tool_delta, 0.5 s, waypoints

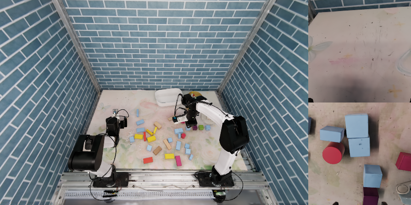R 238 773 443, 0 100 0, -7 0 100, 41. L -260 787 502, -13 40 91, 99 11 10, 94. Camera 884, 1 77 64, 100 -1 0

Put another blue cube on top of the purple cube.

R549491497499499500499 L500500500
